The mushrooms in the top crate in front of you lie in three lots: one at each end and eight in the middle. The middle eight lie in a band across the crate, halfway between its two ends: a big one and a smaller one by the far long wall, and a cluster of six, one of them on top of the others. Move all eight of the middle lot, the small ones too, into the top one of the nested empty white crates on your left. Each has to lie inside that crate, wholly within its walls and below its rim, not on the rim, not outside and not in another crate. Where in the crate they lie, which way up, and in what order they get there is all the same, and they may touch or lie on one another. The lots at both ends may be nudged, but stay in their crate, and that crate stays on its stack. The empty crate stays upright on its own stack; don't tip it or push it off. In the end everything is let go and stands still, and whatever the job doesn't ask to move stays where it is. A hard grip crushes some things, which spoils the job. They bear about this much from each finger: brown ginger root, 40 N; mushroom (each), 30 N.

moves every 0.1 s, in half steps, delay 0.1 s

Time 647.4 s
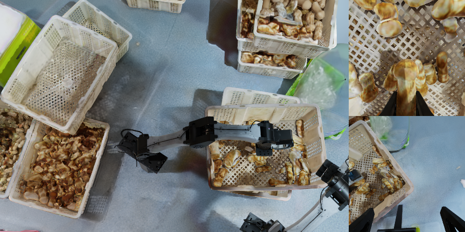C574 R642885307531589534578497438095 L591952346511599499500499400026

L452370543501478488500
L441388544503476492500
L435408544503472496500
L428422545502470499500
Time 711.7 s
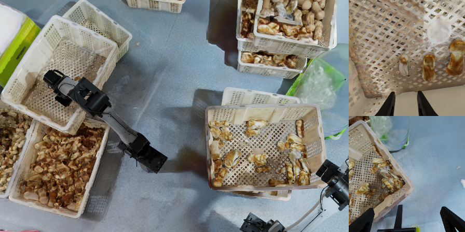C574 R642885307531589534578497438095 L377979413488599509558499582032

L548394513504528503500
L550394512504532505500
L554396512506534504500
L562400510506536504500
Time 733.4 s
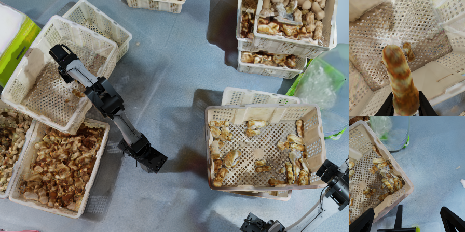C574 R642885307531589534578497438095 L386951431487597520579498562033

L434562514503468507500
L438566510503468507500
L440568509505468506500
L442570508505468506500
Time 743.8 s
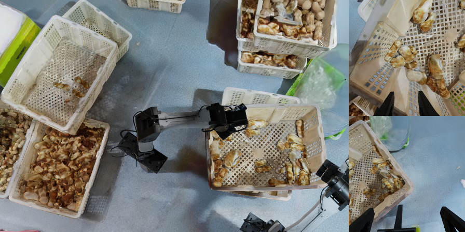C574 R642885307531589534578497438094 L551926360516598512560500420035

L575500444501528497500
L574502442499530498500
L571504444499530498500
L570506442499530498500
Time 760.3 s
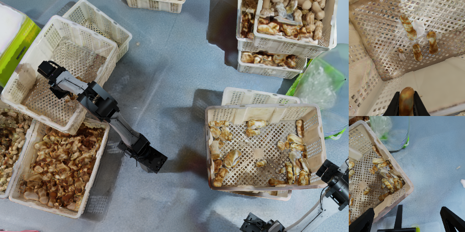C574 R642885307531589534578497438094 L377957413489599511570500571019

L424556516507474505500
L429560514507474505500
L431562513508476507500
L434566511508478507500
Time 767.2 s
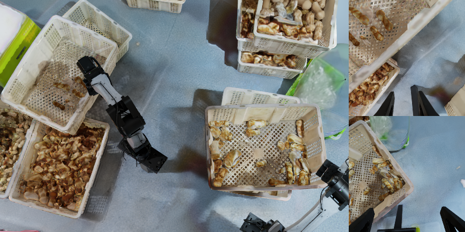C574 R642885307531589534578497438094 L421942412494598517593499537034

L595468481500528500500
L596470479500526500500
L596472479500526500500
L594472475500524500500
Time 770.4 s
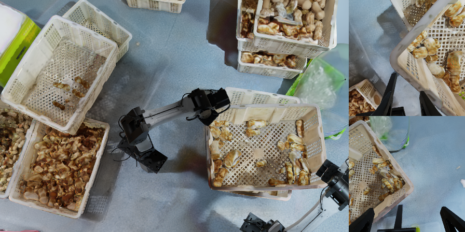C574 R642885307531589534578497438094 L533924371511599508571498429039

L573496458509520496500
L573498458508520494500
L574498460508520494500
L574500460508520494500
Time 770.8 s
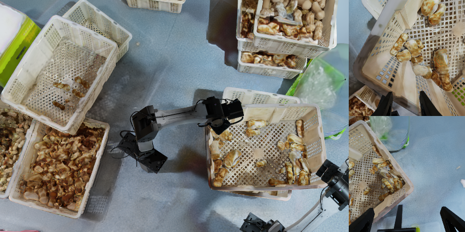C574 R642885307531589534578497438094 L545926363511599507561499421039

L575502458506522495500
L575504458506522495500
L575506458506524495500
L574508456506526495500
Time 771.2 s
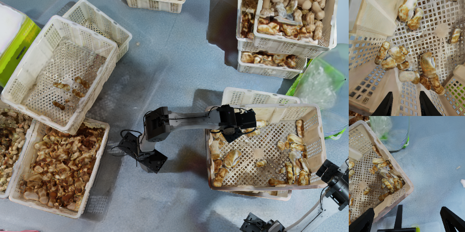C574 R642885307531589534578497438094 L557928355512599506552499414039

L573510454506528495500
L572514452506528495500
L571516453504528494500
L571520453504528494500
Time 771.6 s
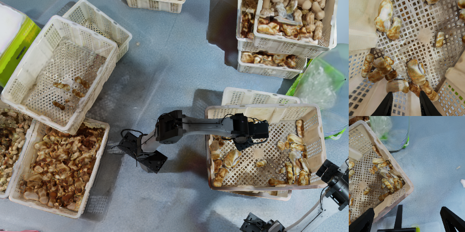C574 R642885307531589534578497438094 L569932347513599505540499408039

L571524453504528494500
L568530452504526494500
L565536451503526496500
L560544454503522496500
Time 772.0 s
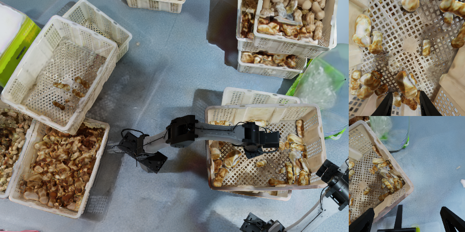C574 R642885307531589534578497438094 L579939340514599504529500404039

L557548457502520495500
L537532471502514495500
L533530476502510495500
L533526480501508493500
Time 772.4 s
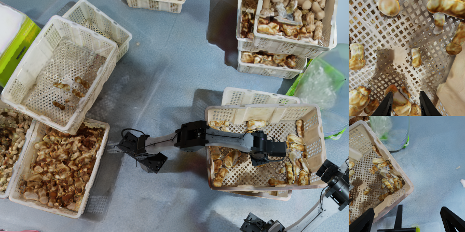C574 R642885307531589534578497438094 L585947336513599503523500403039

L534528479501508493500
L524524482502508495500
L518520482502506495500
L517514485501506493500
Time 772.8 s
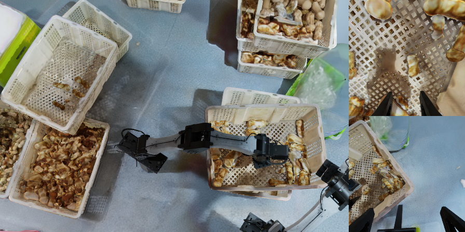C574 R642885307531589534578497438094 L588953334513599503522500402039

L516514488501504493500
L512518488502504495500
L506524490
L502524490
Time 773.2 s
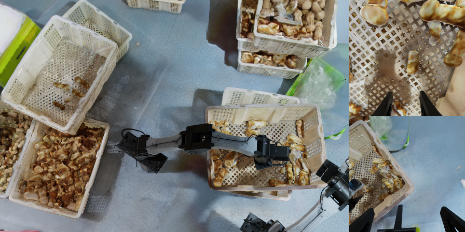C574 R642885307531589534578497438094 L591954333516599503521499402039

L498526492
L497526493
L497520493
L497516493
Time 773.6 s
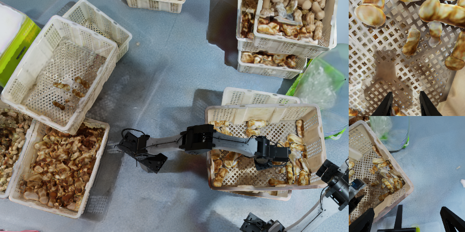C574 R642885307531589534578497438094 L591957333516599503521499402039

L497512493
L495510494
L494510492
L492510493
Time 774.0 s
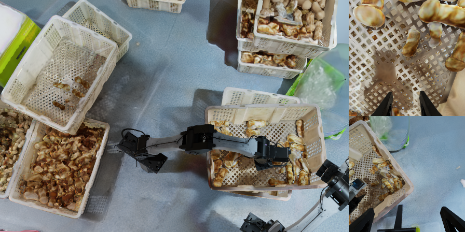C574 R642885307531589534578497438094 L592957333517599503521499402039

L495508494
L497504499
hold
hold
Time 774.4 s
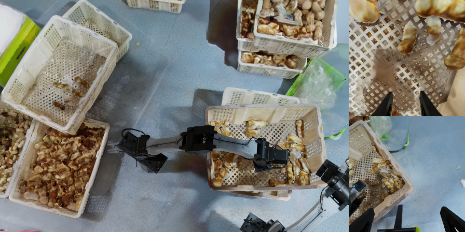C574 R642885307531589534578497438094 L591958331516599503520499402039

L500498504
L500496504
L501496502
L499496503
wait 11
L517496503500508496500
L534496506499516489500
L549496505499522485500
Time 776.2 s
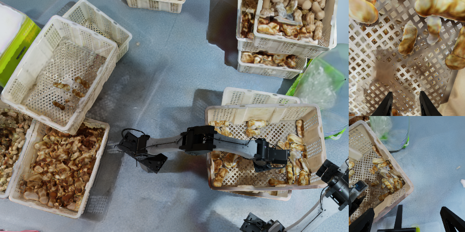C574 R642885307531589534578497438094 L591959331516599503516500401039

L561496506499524480500
L563498507498522481500
L555508505498520486500
L545514501497516490500
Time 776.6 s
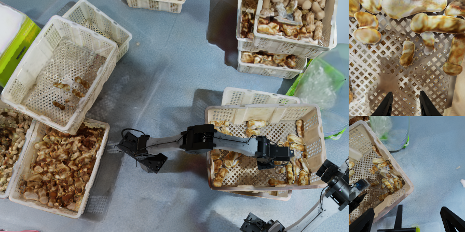C574 R642885307531589534578497438094 L597956334524597503507501400039

L539514497496516491500
L535510494496514491500
L538508495495514489500
L539508497495512489500
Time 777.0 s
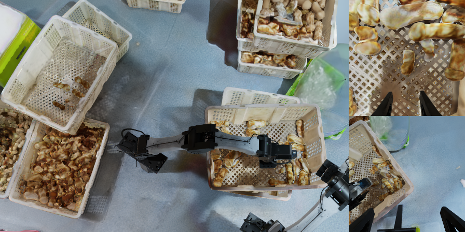C574 R642885307531589534578497438094 L600957334527596502500502400039

L540510496495512489500
L533510495494508492500
L528510493495506494500
L522510494493504495500
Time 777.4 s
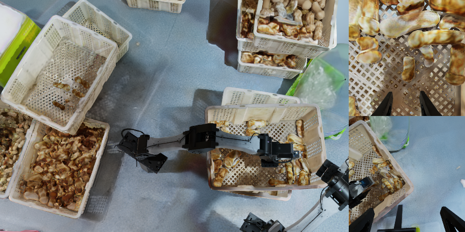C574 R642885307531589534578497438094 L603957335529596501497502400039

L522508494493504495500
L519510493494502496500
L517510494494502496500
L515510495
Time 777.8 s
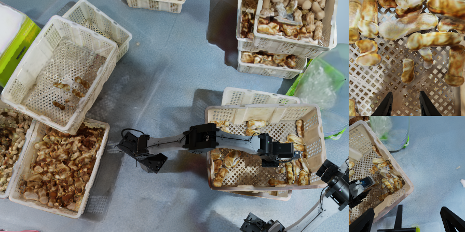C574 R642885307531589534578497438094 L604957334530595499496501400039

L510506497
L506500499
L504496498
L502496499
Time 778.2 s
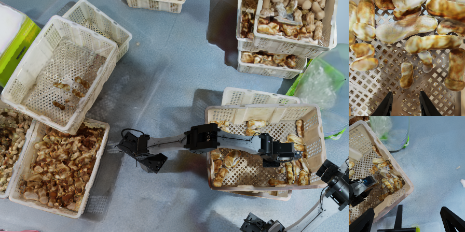C574 R642885307531589534578497438094 L605959334531595498495499400039

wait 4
L502504499
L504510498
L505510497
L506518499
L505522497
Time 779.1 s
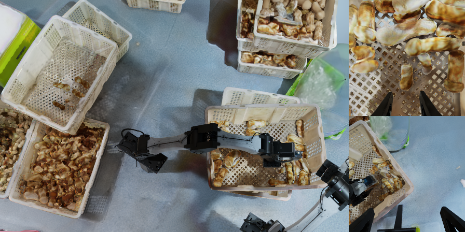C574 R642885307531589534578497438094 L606958334532595497495499400039

L504522498
L504522498
L505520497
L505518497
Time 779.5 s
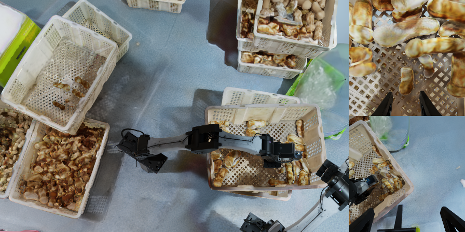C574 R642885307531589534578497438094 L607961334531595498495499400039

L505520497
L505522497
L505520497
L505520497
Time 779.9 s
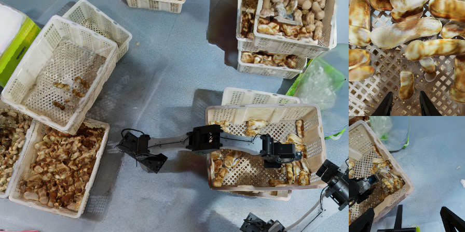C574 R642885307531589534578497438094 L608964334532595497495499400039

L505520497
L505518497
L505520497
L505522497
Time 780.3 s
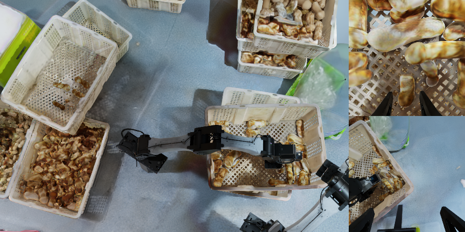C574 R642885307531589534578497438094 L608965334532595497495499400039

L504520498
L504522498
L504522498
L504522498
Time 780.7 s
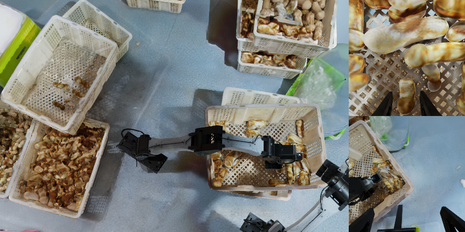C574 R642885307531589534578497438094 L609968334532595497495499400039

L503516496
L501512497
L501508497501500502495
L499506498501500502495
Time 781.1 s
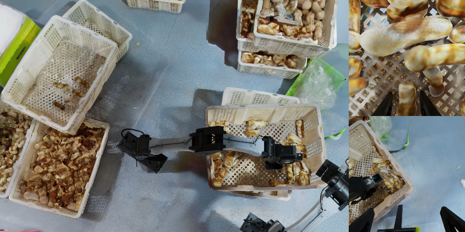C574 R642885307531589534578497438094 L610969334532595497495499400038

L497508499501500502495
L493510499502500504495
L493512499502500504495
L493510499
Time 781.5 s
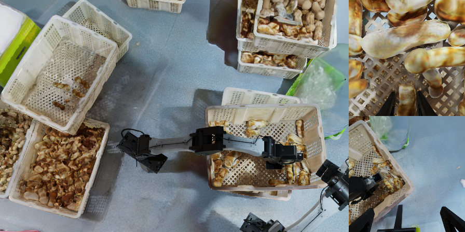C574 R642885307531589534578497438094 L611969333532595497495499400030

L495510503
L495506503
L495502503
L496500502501500502495
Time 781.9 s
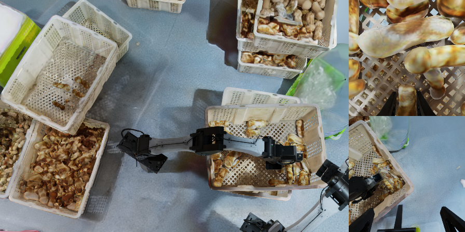C574 R642885307531589534578497438094 L610970334532595497495499400029

L496502502500500500495
L496500502500500500495
L497500499500500500495
hold
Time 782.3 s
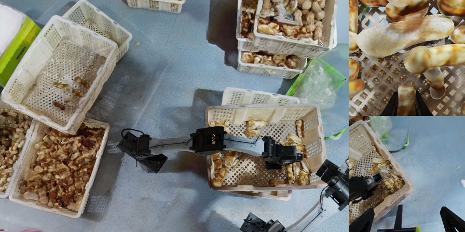C574 R642885307531589534578497438094 L610970333531595497495499400024

hold
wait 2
L498498501500500500495
L498498501500500500508
hold
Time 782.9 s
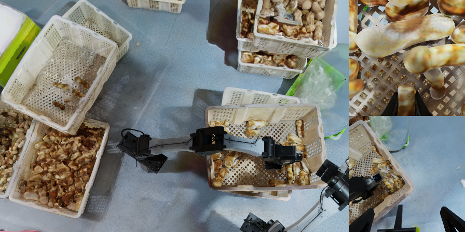C574 R642885307531589534578497438094 L610970333532595497495499400023

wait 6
L502484499
L504470500
L506442504
L508416507
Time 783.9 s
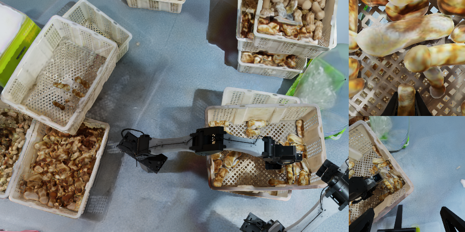C574 R642885307531589534578497438094 L608969334529596498495499400023

L503396512499498494500
L494388516499496494500
L480380527500492491500
L476372534499488489500
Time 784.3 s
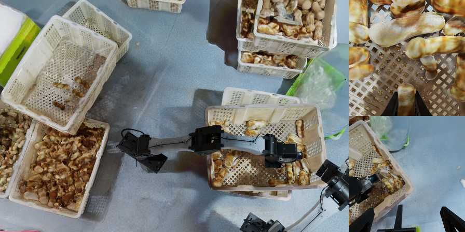C574 R642885307531589534578497438094 L606960335526597498496499400023

L467378538499484489500
L465390539499480489500
L455408541500476491500
L452416543500472491500
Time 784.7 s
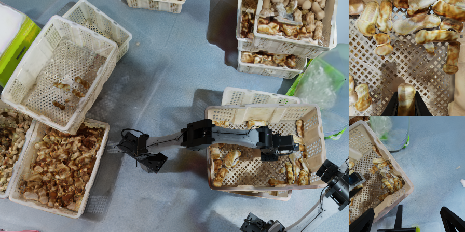C574 R642885307531589534578497438094 L598946340527596500502499400023

L451418546501470488500
L452418547501468488500
L450420548500468487500
L450424548500466487500
